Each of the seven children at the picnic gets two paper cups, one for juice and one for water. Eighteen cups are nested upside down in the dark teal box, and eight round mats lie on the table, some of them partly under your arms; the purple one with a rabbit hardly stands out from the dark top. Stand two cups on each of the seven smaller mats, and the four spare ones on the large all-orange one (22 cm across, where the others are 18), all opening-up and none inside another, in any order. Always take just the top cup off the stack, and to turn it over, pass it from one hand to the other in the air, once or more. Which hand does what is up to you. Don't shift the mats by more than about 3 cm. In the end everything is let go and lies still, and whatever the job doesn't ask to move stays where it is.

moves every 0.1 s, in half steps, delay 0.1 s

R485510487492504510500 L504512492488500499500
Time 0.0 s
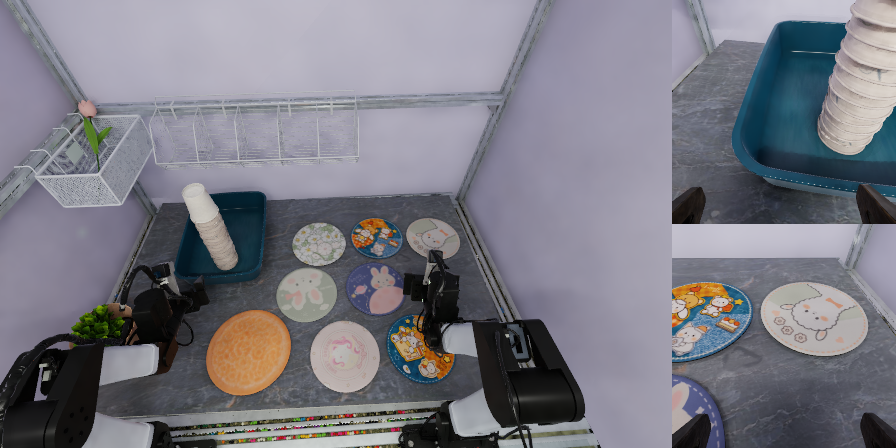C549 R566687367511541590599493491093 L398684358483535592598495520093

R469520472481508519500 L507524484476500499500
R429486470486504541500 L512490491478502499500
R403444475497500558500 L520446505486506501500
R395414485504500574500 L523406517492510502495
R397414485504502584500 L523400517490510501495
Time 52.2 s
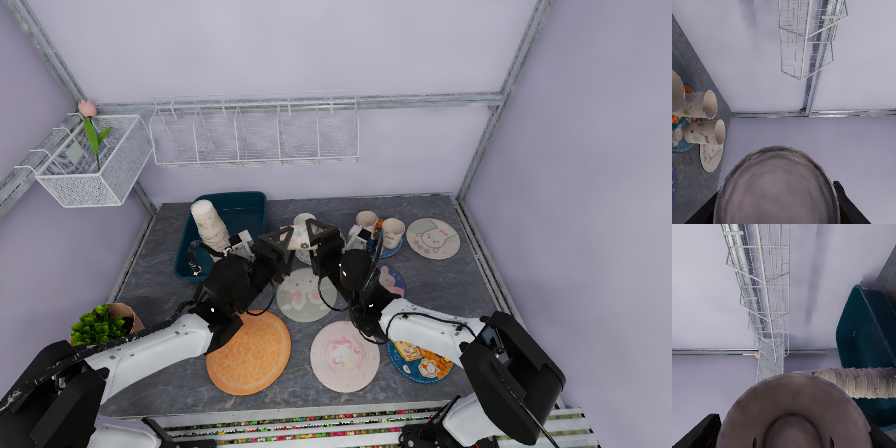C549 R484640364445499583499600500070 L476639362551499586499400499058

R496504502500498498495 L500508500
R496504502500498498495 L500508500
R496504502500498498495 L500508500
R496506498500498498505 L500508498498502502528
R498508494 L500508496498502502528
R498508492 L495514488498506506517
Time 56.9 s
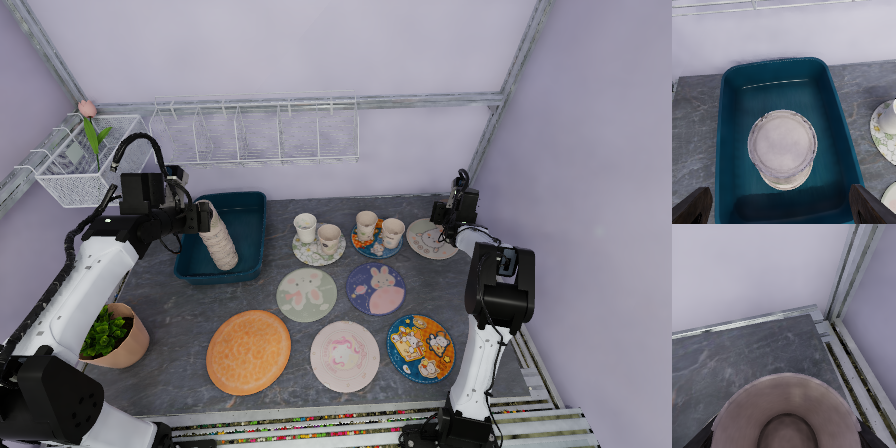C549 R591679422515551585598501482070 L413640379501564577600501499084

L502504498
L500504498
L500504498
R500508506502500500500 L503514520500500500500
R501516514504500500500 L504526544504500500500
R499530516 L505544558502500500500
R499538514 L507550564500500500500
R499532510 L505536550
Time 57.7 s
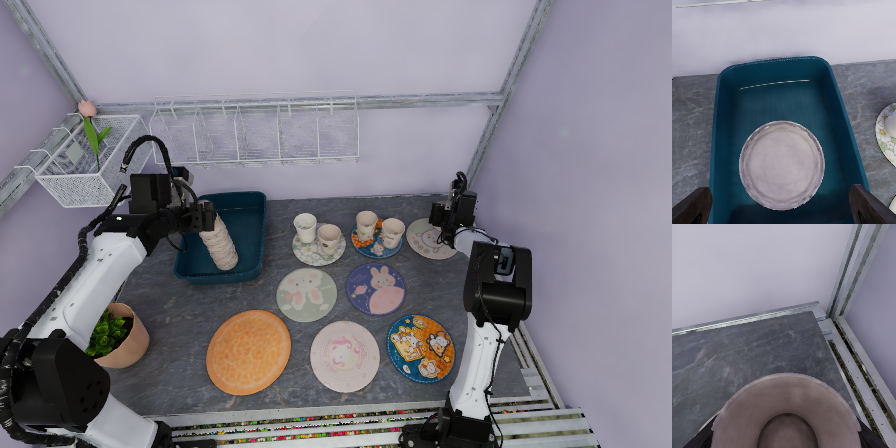C549 R591684423515551585598501483070 L413647386501565576600501499084

R500524508502500500500 L506518538502500500500
R502516506 L505492526506500500466
R500512504 L503480520508500500466
R500514500498500502518 L503478510506500500482
R498518496494500502518 L504482502504500500492
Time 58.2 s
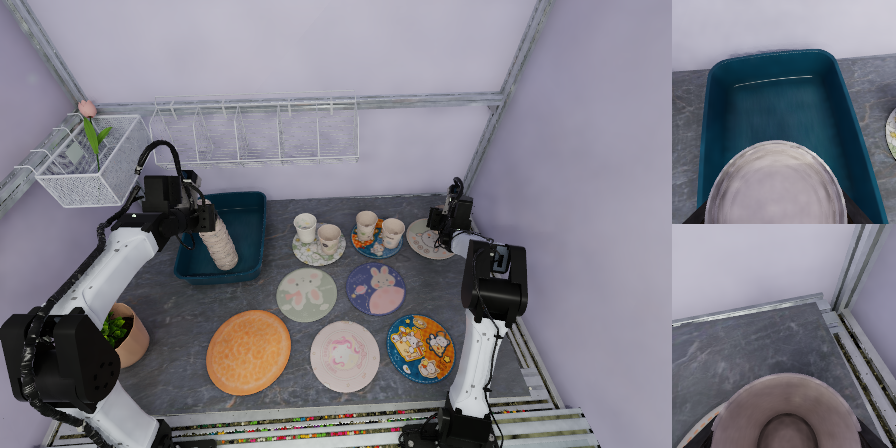C549 R591688423515551585598501483073 L413651389501566575600501499059

R499504490490500503512 L504482500502500500492
R497490486486500505500 L502480496500500500492
R483432481492500510500 L502470494498500500490
R473366485503498514500 L502460492496500500490
R434332455509492528500 L505448490494500500490
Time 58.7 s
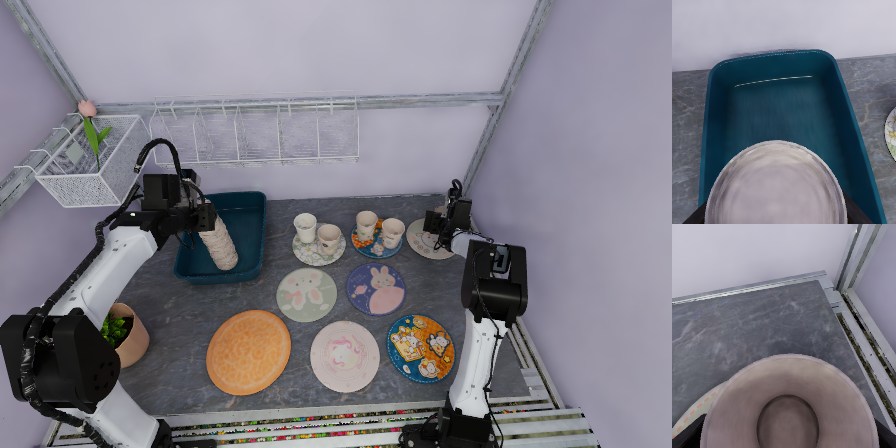C549 R590691420514558580598501483087 L413650389501567575600501499059

R403324429510486543500 L505444486490500499490
R385358400503482558500 L505438482488498499490
R380408384492478570500 L503438480484498497490
R384442380484476575500 L520410493495496484490
R386448380482476577500 L540382504507494472490
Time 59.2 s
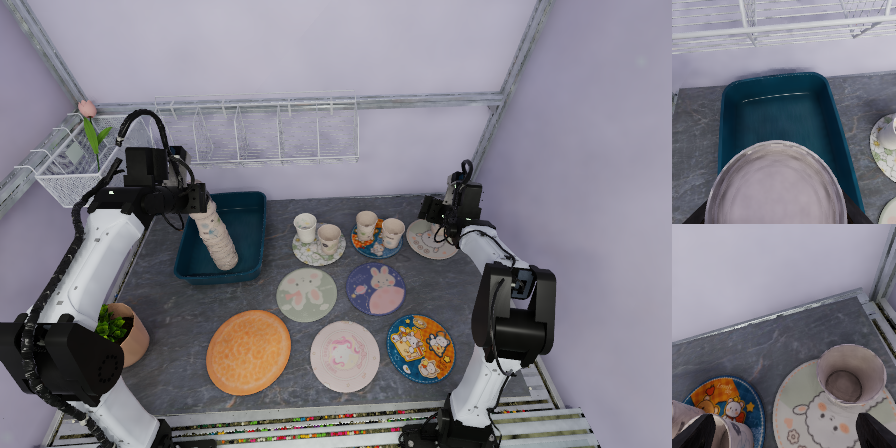C549 R574664406493555583596526491087 L413632389501565576600500499059

R382434384486476579506 L577400492511496448490
R380420386490476580506 L609428476510500430490
R375414392494476580500 L622476458502504414490
R375416398494476580500 L623480450505504404490
R371420405494476580500 L615472446511500398490
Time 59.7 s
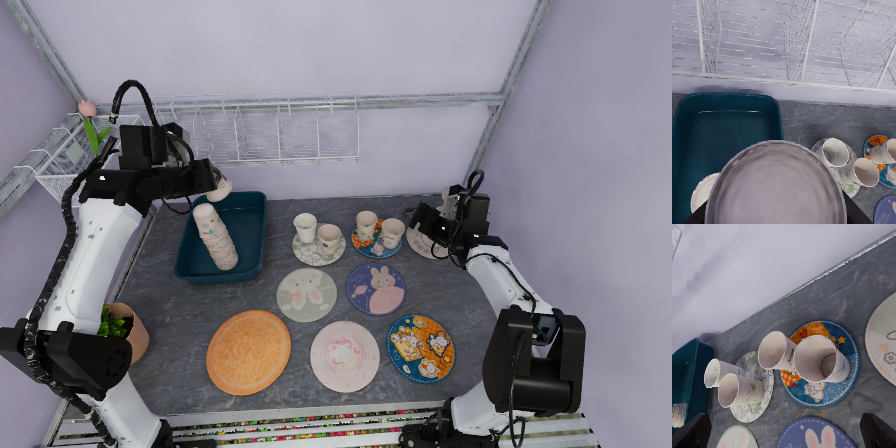C549 R551653383456548576573568499092 L430621387521558578594465501059

R370418415496476580500 L613454452519498395490
R368416421500476578500 L610456456521498393490
R368412425502476578500 L606462459522500391490
R367414429504478578500 L598470459522500391490
R371416433504480578500 L594470459522498391490
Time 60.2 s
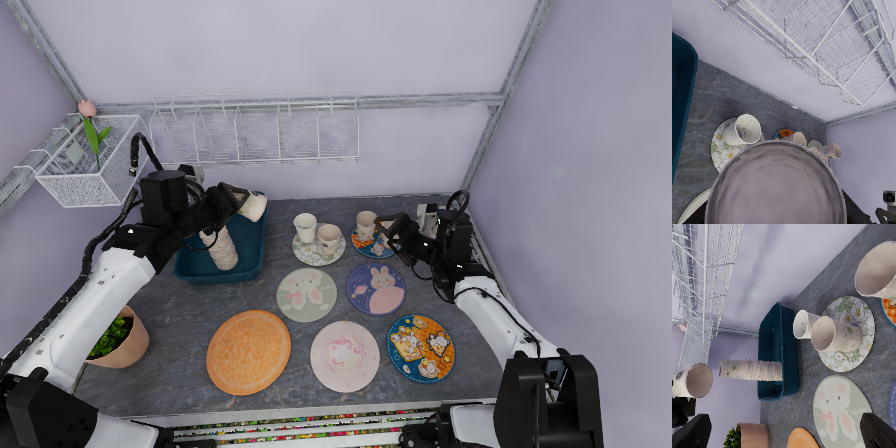C549 R526647369431529567540592502092 L448627377544539581563422503059

R371436435500482570500 L590470457523498395490
R373450439497486562500 L586470454525498399490
R377458444498488546500 L587492452518498417490
R384468454496492534500 L587512452511500434490
R419468470499496522500 L570506466508500454490
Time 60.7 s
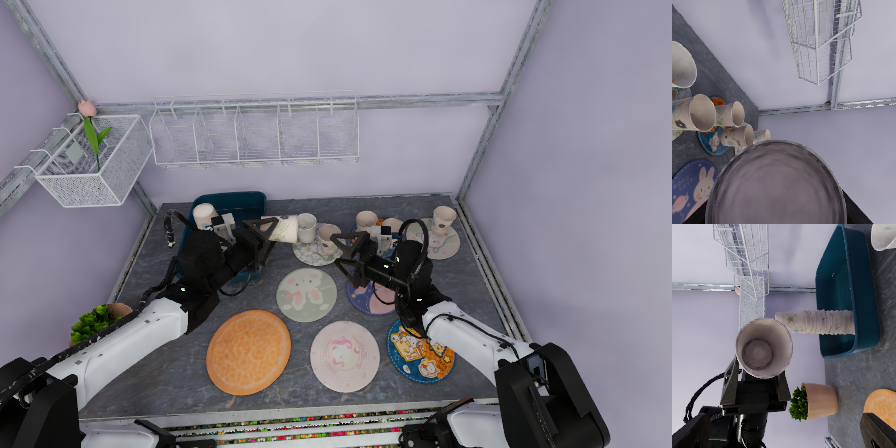C549 R496645353415506552507600499092 L468639366558511581516401502059

R449470483501500516500 L551506479504500470490
R482470499503506510500 L520484493505496480490
R498474508504506508500 L506476500507496486490
R502476506504504506500 L498484502505496490490
R502478506504504506500 L500492500502498494490
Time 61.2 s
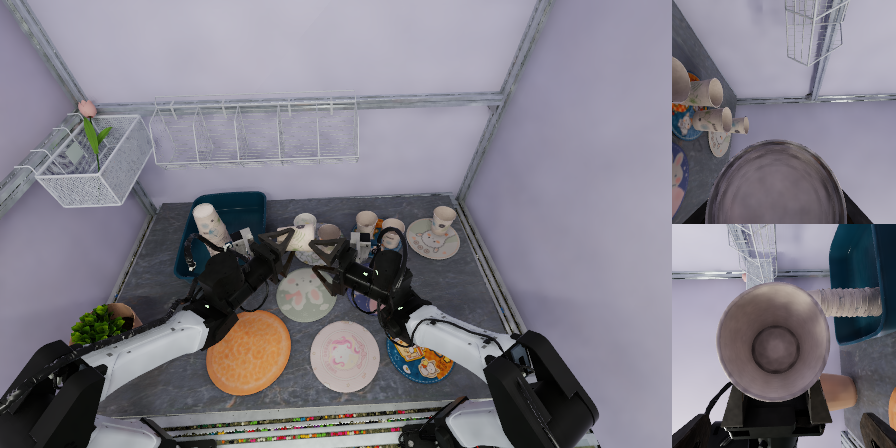C549 R486643349413502550501600498092 L476641362559501580503400500059

R502480506502504504500
R502482504
R500484504
R500484502 L504504498
R500484502 L504504498
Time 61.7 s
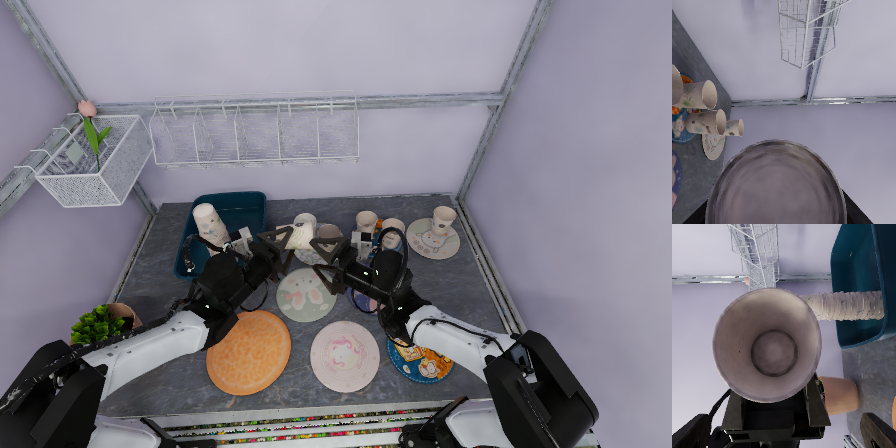C549 R487643350414501551500600498092 L476640362559500581501400499059

R500486500
R500492498
R500496498
R500496498
R500496498
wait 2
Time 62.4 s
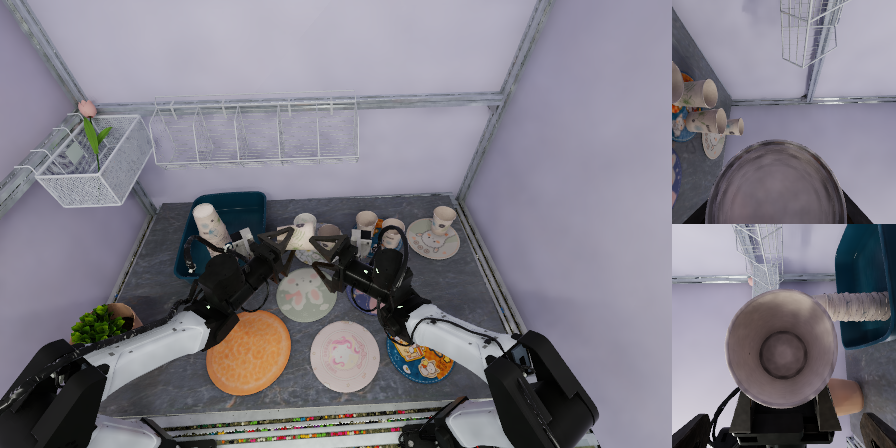C549 R486641350414500551499600499092 L477640362559500581501400499059

hold
hold
hold
hold
hold
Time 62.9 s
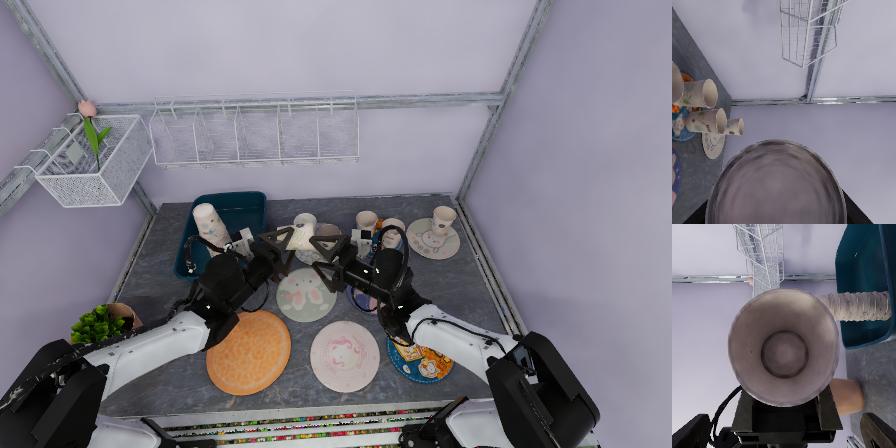C549 R487641350414500551499600499092 L477640362559500581501400499059

hold
R485496521502498500500
R468494542502496502500
R467498564
R472516569498498498500
R489518554
R498514540
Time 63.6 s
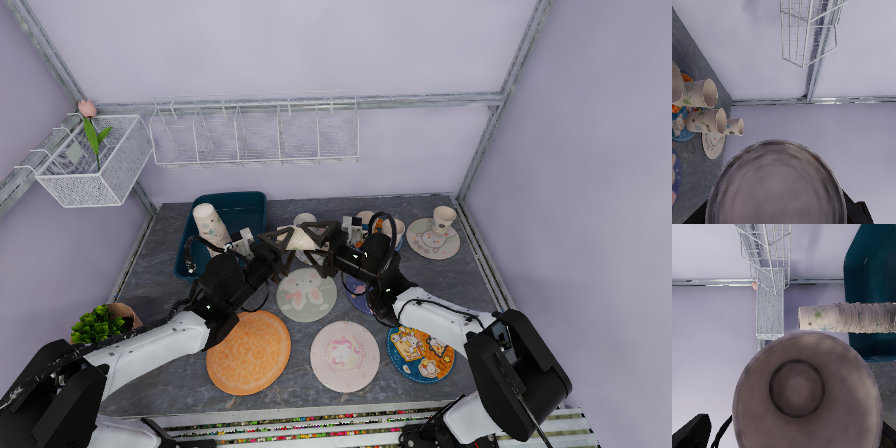C549 R481638359414498551498600501092 L477640362559500581501400499059

R503516524498498498471
R501518516498498498471
R501512512500500500485 L500508500
R503506510502500500495 L500510500
R503506510502500500495 L500510500
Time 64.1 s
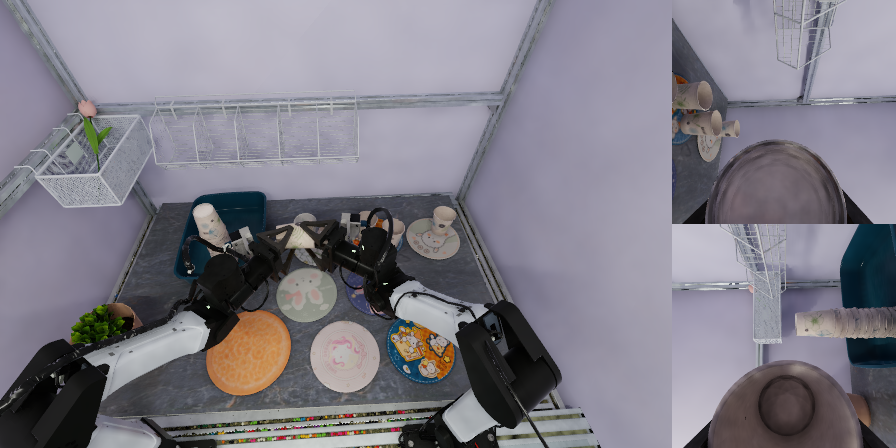C549 R481640362414500551499600499070 L476639362558498581499400498059

R503506510502500500495 L500510500
R504506506502500500505 L500510498496502502526
R504506500 L502508496496504502526
R502504498 L495514486496508506518
R500506496 L483514479498512508500
R512536493497492488500 L447526471495510522500
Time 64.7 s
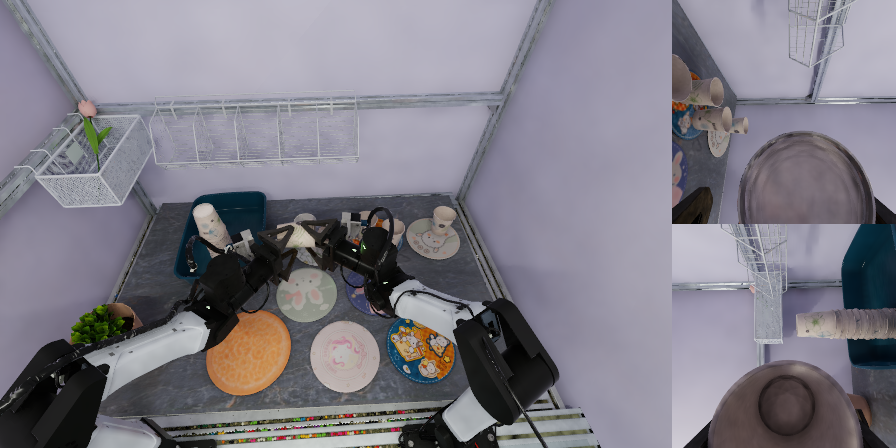C549 R481640362414499550499600499070 L476643361560503580502400502084

R526560491491488478500 L411538471492506534500
R577566514494492462500 L397528483493502550500
R615566530495498448500 L404510493499504558500
R635550533495500436500 L424488498505510564500
R635530525498498428500 L434472505509512569500
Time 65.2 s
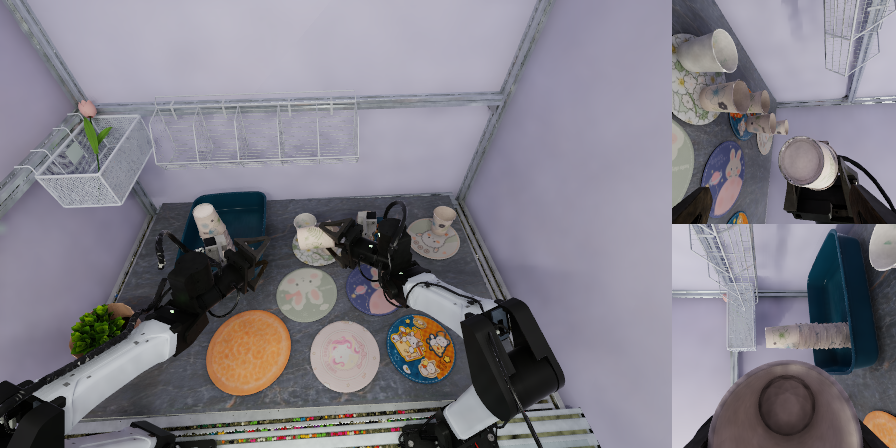C549 R495648370416516553516599496070 L459649359557523579526404509085

R627530514496494422500 L433466509510512571500
R626548508488494417500 L431470509508512573500
R628566508484496415500 L427474508506510572500
R629582517482500413500 L425476510506510574500
R633596523479502411500 L423482514506508576500
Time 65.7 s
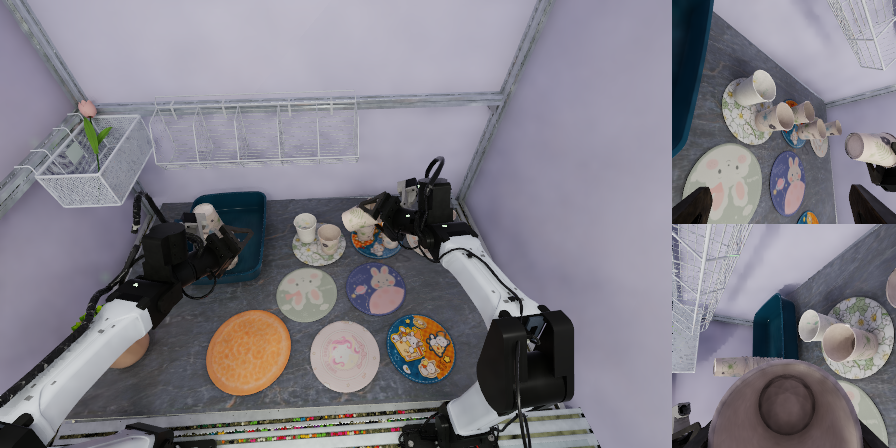C549 R523643382433544560556583502070 L445644361548543577563422504085

R635594525480504411500 L421486520504506576500
R637586527482504411500 L417486522504504578500
R639582529484506411500 L415480524506502578500
R635580533488506413500 L414478528508502579500
R630578537490506415500 L414476532508502579500
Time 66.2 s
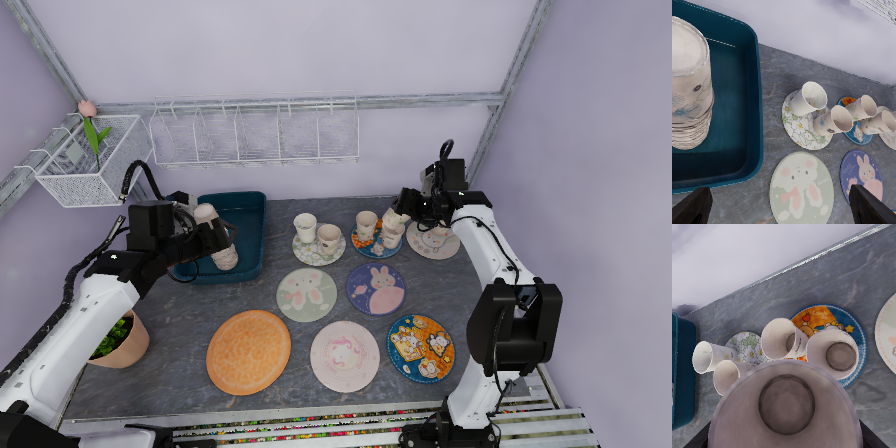C549 R549653394468571563589544496070 L432642365529560575590457500085

R622584538490504425500 L418474542510502573500
R616586542491504435500 L423470548513502565500
R604600533490504453500 L425482556510498549500
R593608523490506469500 L427494564508496536500
R562596505489504481500 L443500555507494522500
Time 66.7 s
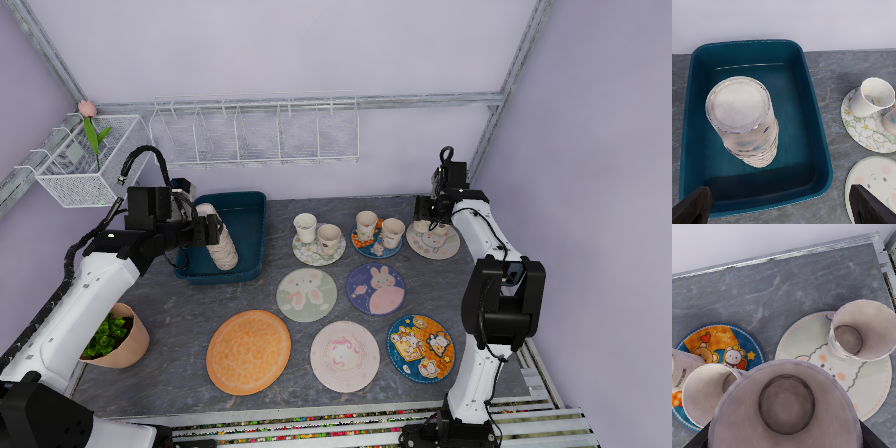C549 R571667404499579562599508492070 L420643372508566574600492496085

R535588490487502489500 L462500546507496514500
R511562485488500495500 L480480533514498509500
R501542486490498497500 L484464529518498507500
R497532488490498497500 L485456525518496505500
R495534486490498497500 L485458523518496503500
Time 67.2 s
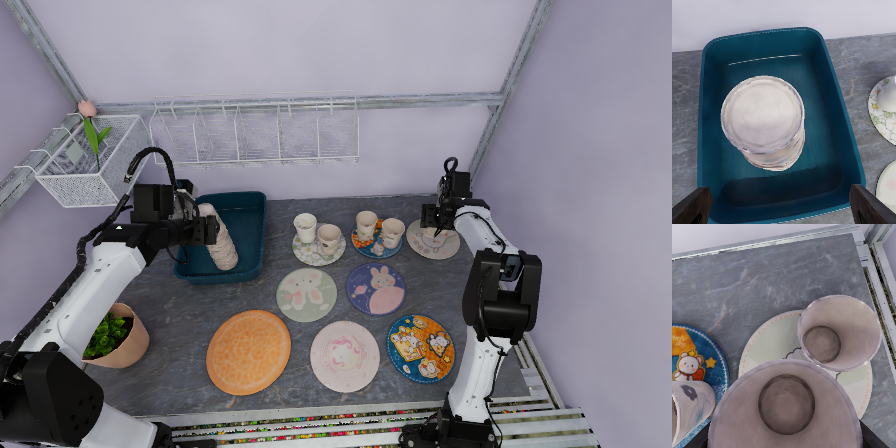C549 R577676405504579561599502490070 L416649376504570572600499496085

R495534484488500499500 L485460521516494503500
R497534484488500499500 L485460521516496503500
R497534482488500499500 L487462519514496503500
R499528484490500499500 L491474514510498501500
R499518486492500500500 L496488508
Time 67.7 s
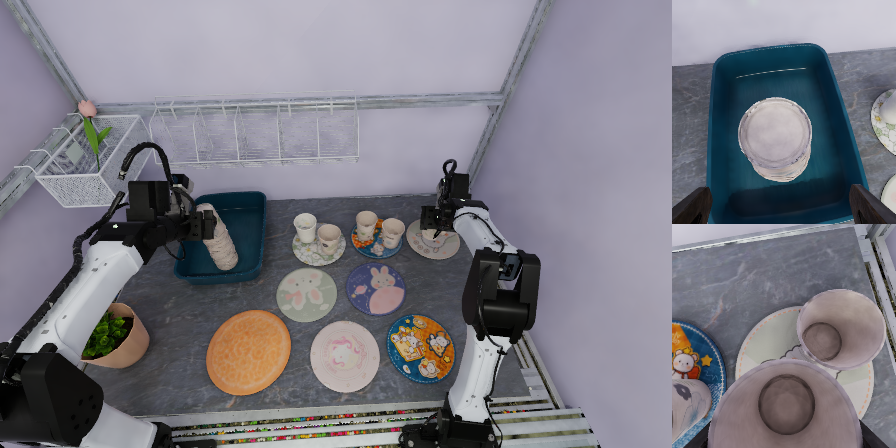C549 R578678405504581559599502490070 L414645378502566576600500498085

R500506492
hold
hold
hold
hold
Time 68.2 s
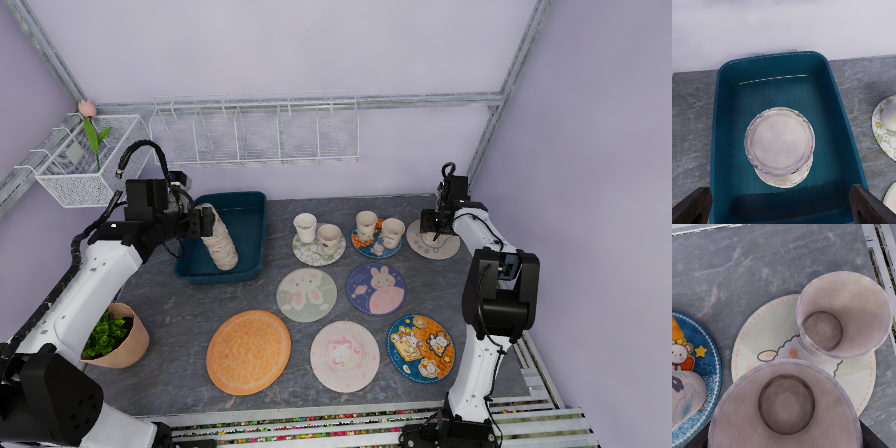C549 R578680403505583556599501490070 L414643379501564577600500498085

R500496502
hold
R500496502
R500496502
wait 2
R500506508504500500500 L503512522502498500500
R499514514506500500500 L502520544504498500500
R499526514 L503536558
R497538510 L505542560502500500500
R498542506500500500500 L504530546
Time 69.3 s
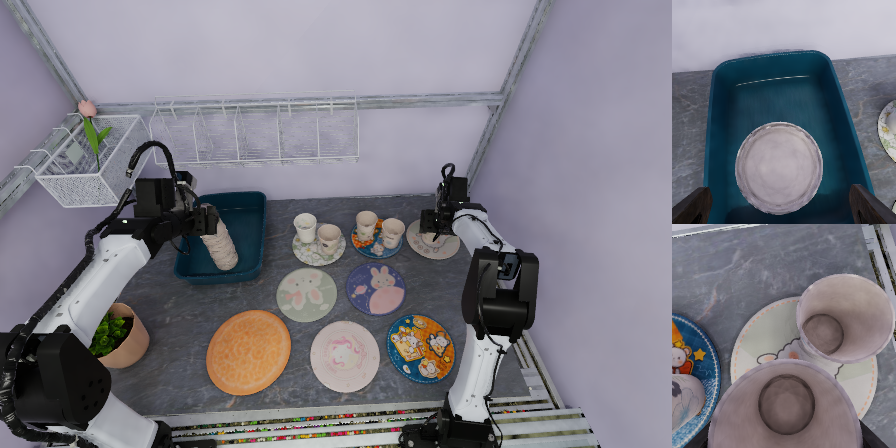C549 R578682404505582557599501490070 L414649385501565576600500498085

R498538504 L504514536504500500500
R498526506 L505498520506500500466
R498518506 L505490514506500500466
R496516502498500500519 L504490502504500500482
R496518496496500502518 L504490496502500500493
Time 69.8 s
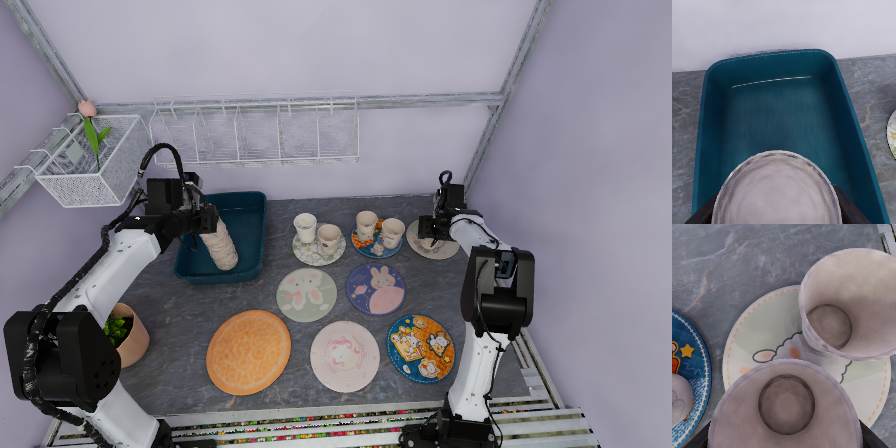C549 R578687404505583556599501490076 L414653390501566575600500498058

R495506484490500501511 L504490494500500500493
R493490476486502503500 L505490490498500500493
R483436485496502508500 L505478488496500500504
R474382503507504512500 L505472486494500500500
R434364493515500527500 L505456484492500502490
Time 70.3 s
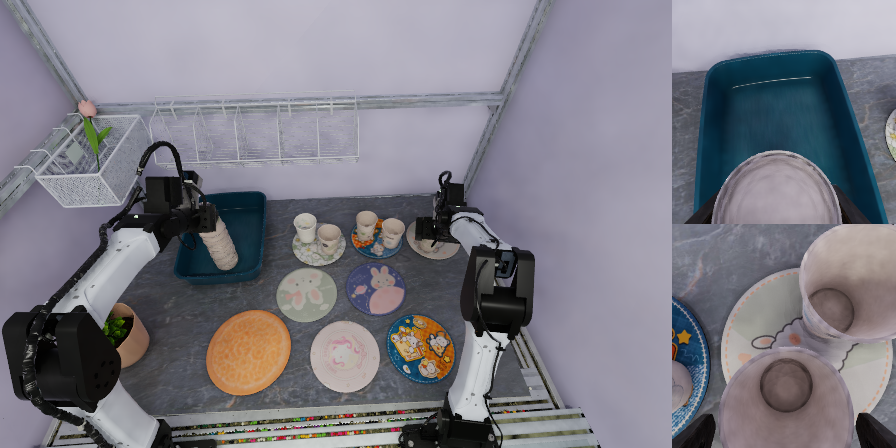C549 R577686401504586551599501489087 L414651390501566575600500498058

R397360471516498541500 L505454480490500501490
R373384445513494557500 L505444478486498499504
R367408437511494569500 L503444476484498497500
R371436429504494574505 L523418489493496486500
R375444434504494578505 L542394498503496472500
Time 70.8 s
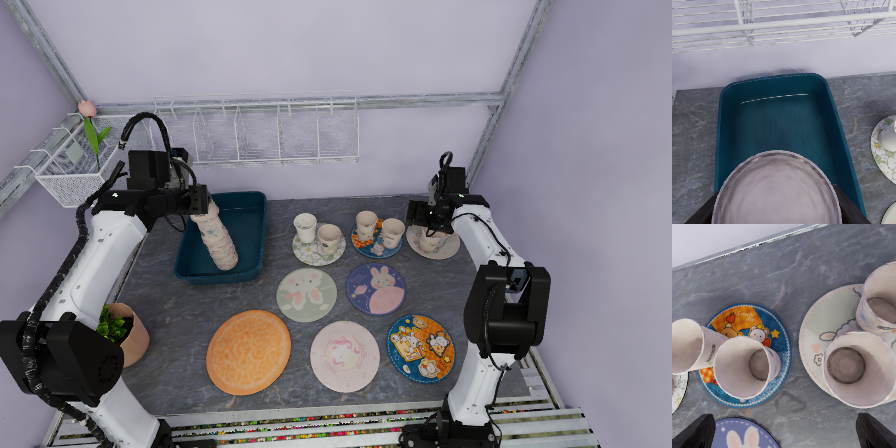C549 R559667394480580557595529492089 L414632390501564577600500499058

R373432441508494581500 L577410488509496448500
R371418445512494581500 L608438471508500430500
R372406449516494581500 L624482454500504414500
R374402450516494581500 L625482448505504404500
R376402450518492581500 L617474444511502398500
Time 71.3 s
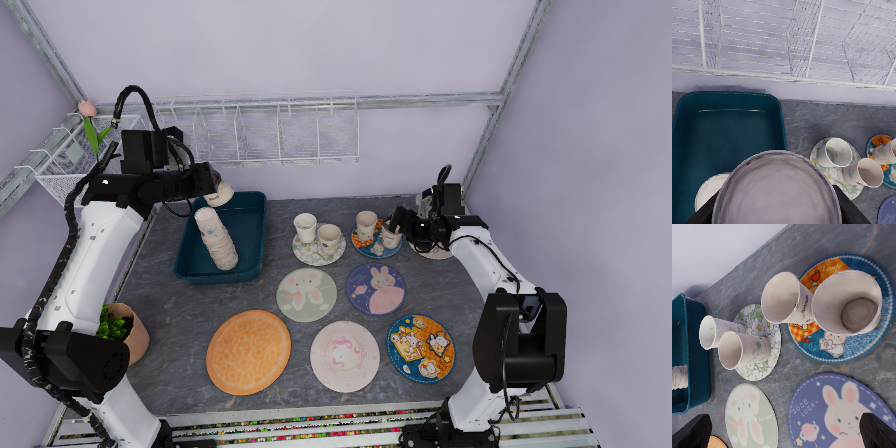C549 R537661381448564557574567492092 L429623387521558579594465501058

R380398450518492581500 L615462448517500395500
R383396446518492583500 L613462452519500393500
R387390444520492583500 L611466454519500393500
R391392440520494581500 L605472453519500393500
R395392439520494581500 L599474451520500391500
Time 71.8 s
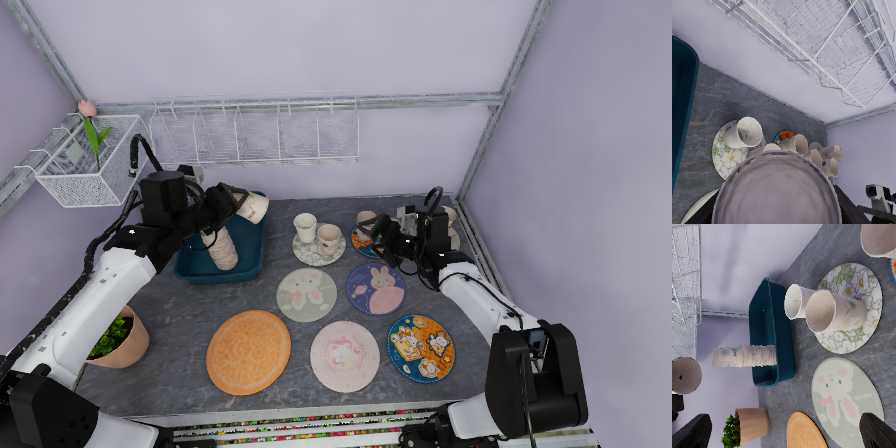C549 R515653369425534557538593495092 L449629377546536581558419503058

R395410437514494573500 L593478449521500395500
R399426435511496565500 L587480448521498399500
R403430435509496551500 L589500444516500419500
R409432435508496538500 L591518445509500434500
R434430453511498529500 L572514458506502456500
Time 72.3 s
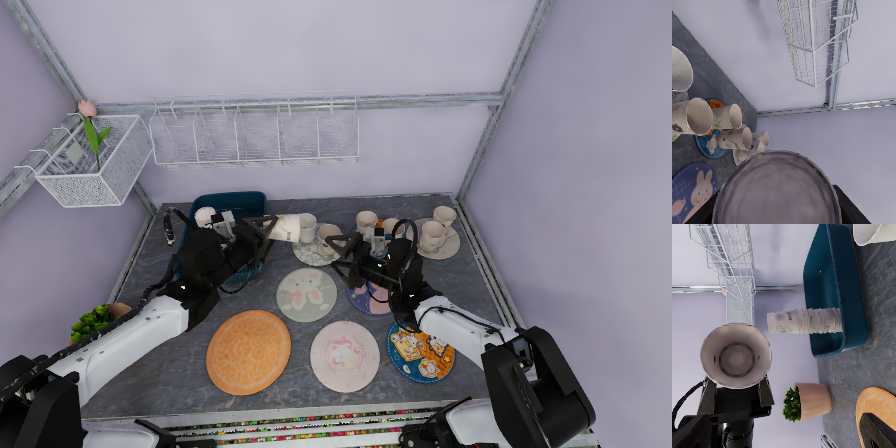C549 R494649355415511551510599495092 L468638367558510581516401501058

R460438466511500521500 L552516471501500472500
R487452485509504514500 L521494483503498480500
R500460494507506512500 L503488490505496486500
R504464494507504510500 L498496492503496490490
R504464492509502510500 L501506490
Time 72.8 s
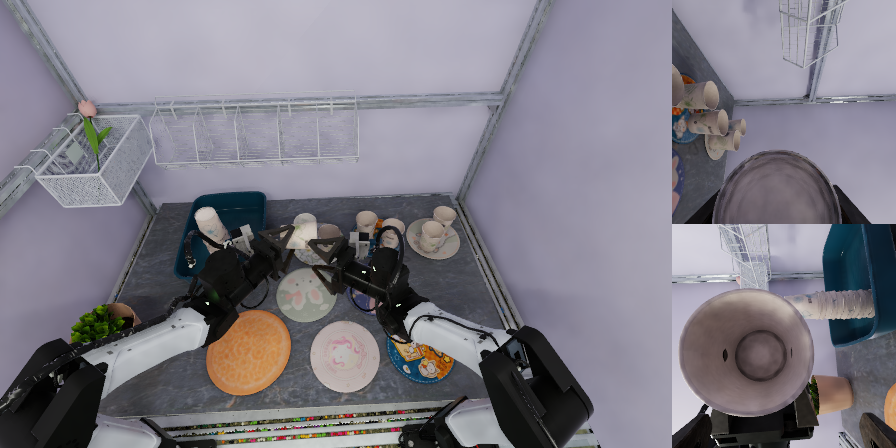C549 R486645351414505550503600496092 L476639363559501581503400499058

R503466490510500508500 L503510490498500496504
R503466490510500508500 L503512488
R500472492508500506500 L502510492
R500482494504500504500 L502504494
R500496498
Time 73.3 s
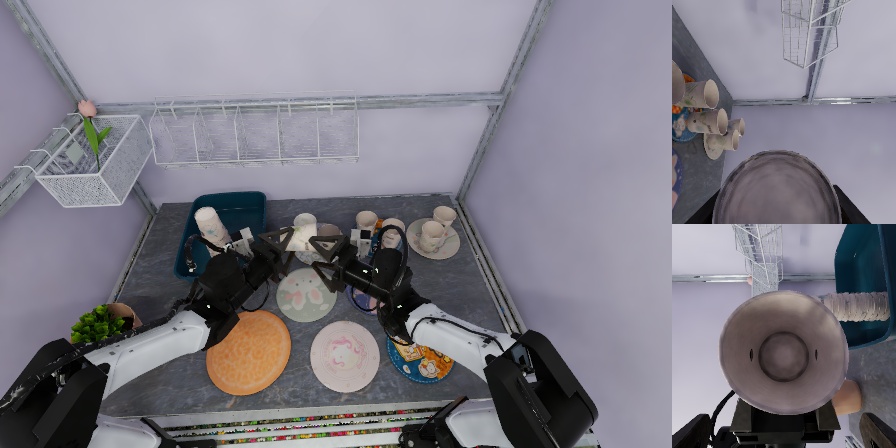C549 R486641350414499551499600500092 L477641362559500581501400500058

hold
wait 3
R489500521
R480498543500496500500
R477496563500498500500
R480494573
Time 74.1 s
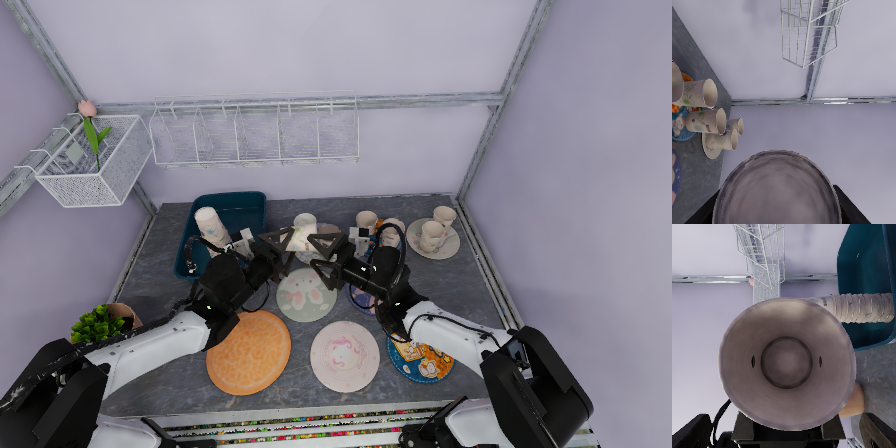C549 R484641354414500551499600499092 L477641362559500581500400500058

R491492560
R496492546
R497494526502498500472
R497496516500498500472
R497496510500498500485
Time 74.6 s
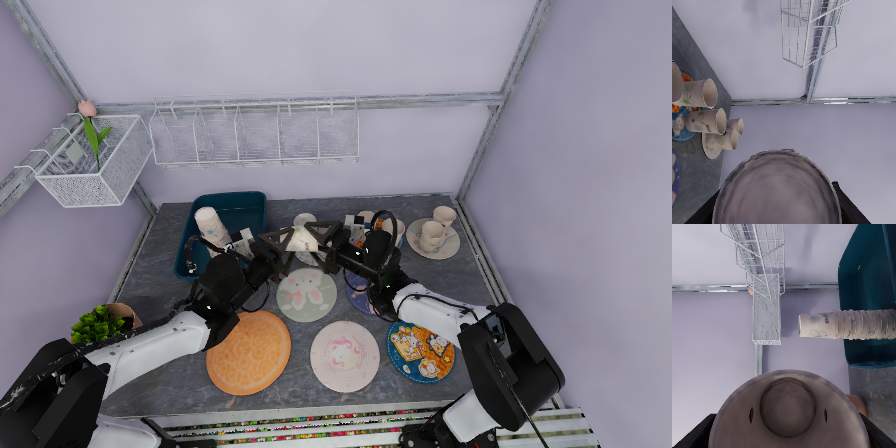C549 R483641361415500552499600499074 L477640362559500581500400499058

R497496510502498500495
R497496510502498500495
R497496510502498500495
R498498506502498500505 L500502498498502502528
R500500500 L502502494498504502528
L493522484493510510517
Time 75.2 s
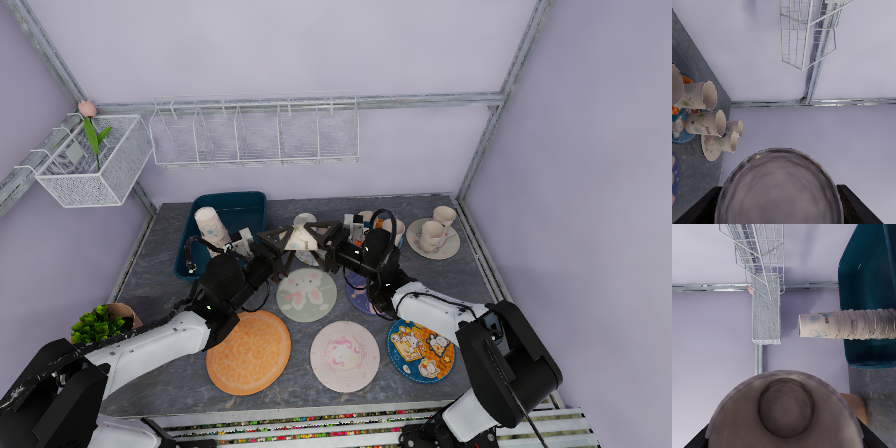C549 R483641362414500552499600499069 L476641362558500581500400500084

L479538471491514518500
R496508494502500496500 L433546471490512536500
R490512492506500494500 L391548478491506550500
R471532479511494483500 L380540492493504568500
R454550466516490471500 L396530497494508580500
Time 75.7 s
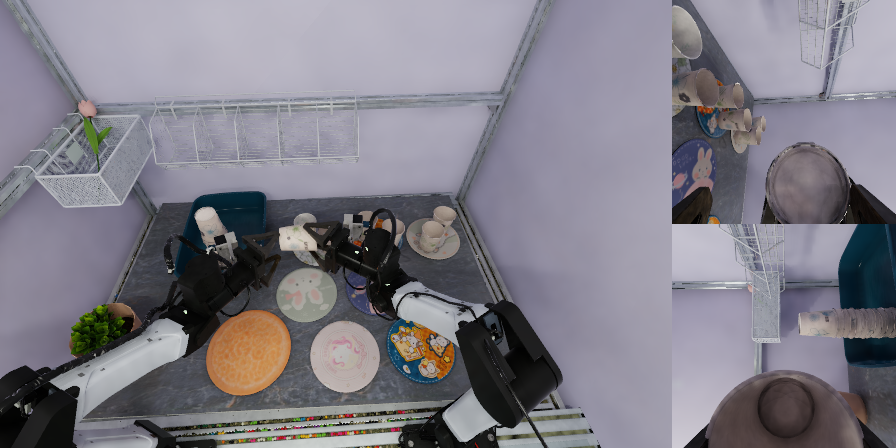C549 R482641361414500550500600502069 L461645359558514580519402504085

R438572453520480455500 L416518504496512588500
R436584451527474443500 L417504510497514590500
R438582453536468432500 L413504510497512592500
R436574451542464426500 L409506509495512594500
R433572445546458422500 L407510511495510596500
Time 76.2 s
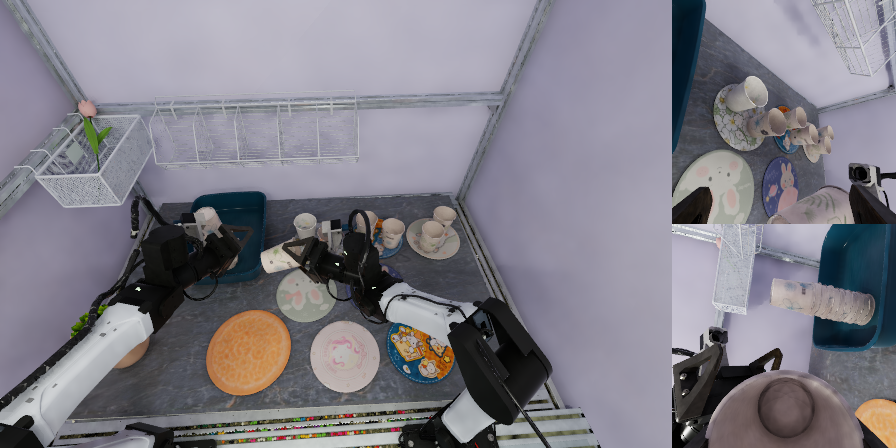C549 R471649354409515539524595519069 L446643362547538579561421502085

R433580439546454418500 L403516519493506596500
R439588439544454414500 L399520523493504598500
R445594439545456412500 L397514527493502598500
R451592441547456410500 L404506535497504592500
R457592442547456410500 L412498542500504584500
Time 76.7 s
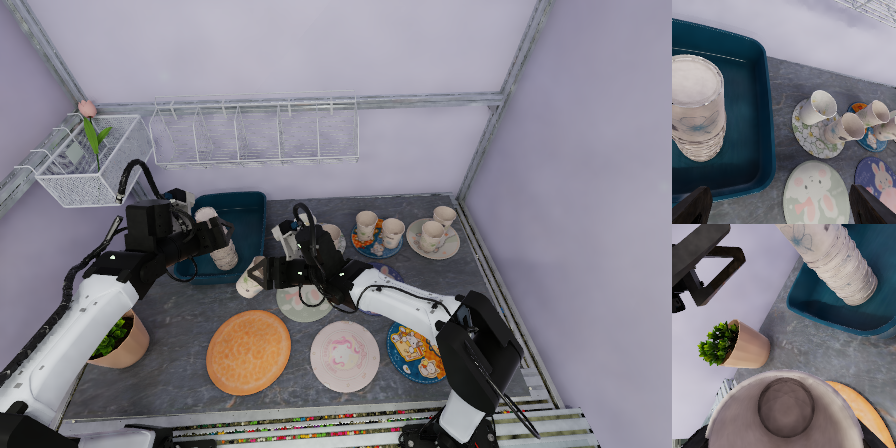C549 R453656343414547521549563560069 L428641368520559578595470498085

R461590444547456408500 L415512554499502566500
R467590446547456408500 L415526562497498550500
R451580449546460420500 L431534555494496532500
R436572451546462430500 L456530546497496520500
R434584451535470446500 L478506531501498512500
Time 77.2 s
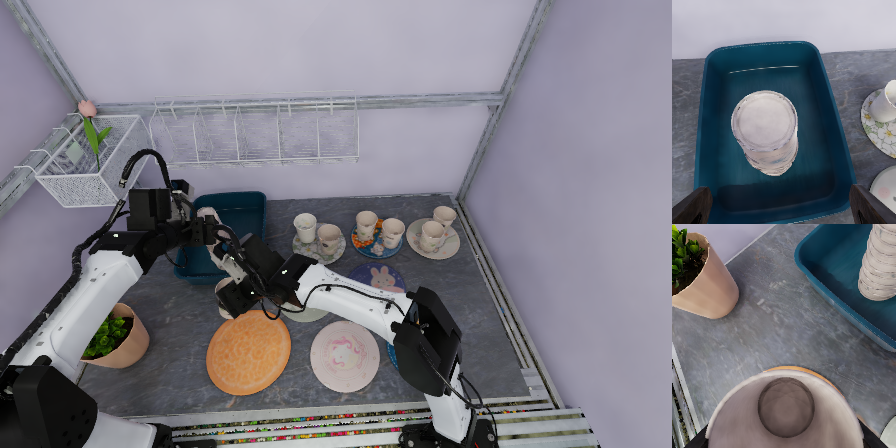C549 R438663334432570519548523585069 L416647375504566575600497498085

R441600449526476457500 L485488523506498506500
R480606463512488465500 L487480521508498504500
R505596478505494472500 L489480519508498504500
R518558493503500480500 L489484519508498502500
R518534497503500486500 L489484517506498502500
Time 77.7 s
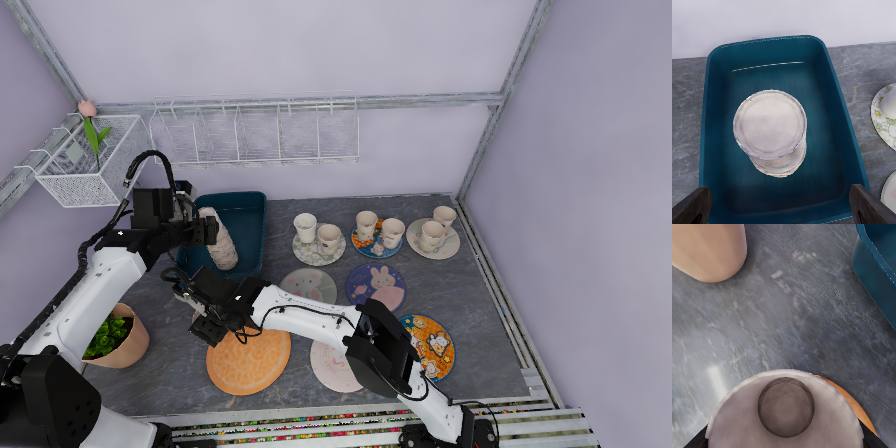C549 R427677326443580520538504592069 L415649377502566575600500497085

R516528501503500488500 L489488515506498502500
R516526499501500490500 L492494510
R514526499501500490500 L494500504
R514526497501500490500
R512524497501500490500
